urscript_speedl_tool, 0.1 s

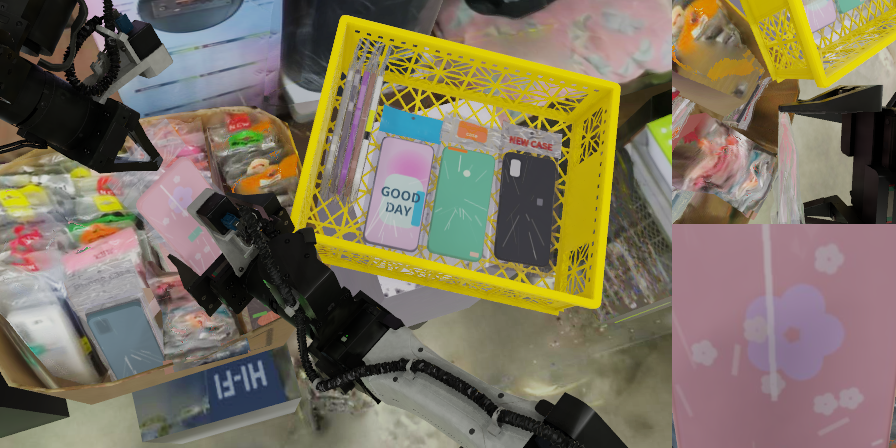R -87 780 237, -71 39 58, 63 1 77, 94. L -139 687 285, 63 78 -8, 65 -57 -50, 1. Camera 928, 8 95 30, 100 -8 0

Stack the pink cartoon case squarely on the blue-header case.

speedl(in_tool([0.000, 0.000, 0.000, -0.01, 0.03, -0.02]), a=5) # right
rq_move(0) # right
speedl(in_tool([0.000, 0.000, 0.000, 0.00, 0.00, 0.00]), a=5) # left
rq_move(255) # left
